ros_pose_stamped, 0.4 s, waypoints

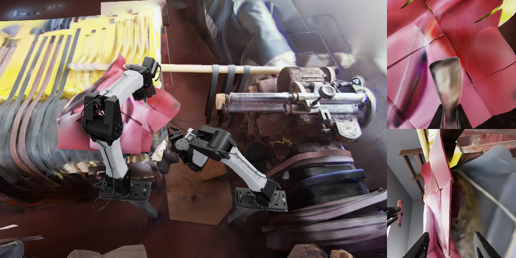R 308 139 -19, 80 58 -18, -22 1 -98, 54. L 416 274 121, 32 33 -89, 54 -84 -12, 17. Camera -194 -11 890, 50 3 -86, 7 -100 1
right_pose: {position: {x: 0.3084, y: 0.1387, z: -0.0194}, orientation: {x: -0.657, y: 0.395, z: -0.253, w: 0.590}}
right_gripper: {position: 0.0541}
left_pose: {position: {x: 0.4164, y: 0.2735, z: 0.1213}, orientation: {x: -0.936, y: -0.260, z: -0.203, w: 0.121}}
left_gripper: {position: 0.0168}

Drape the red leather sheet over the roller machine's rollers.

right_pose: {position: {x: 0.3084, y: 0.1386, z: -0.0196}, orientation: {x: -0.658, y: 0.395, z: -0.253, w: 0.590}}
right_gripper: {position: 0.0532}
left_pose: {position: {x: 0.4171, y: 0.2693, z: 0.1348}, orientation: {x: -0.936, y: -0.259, z: -0.212, w: 0.107}}
left_gripper: {position: 0.0000}
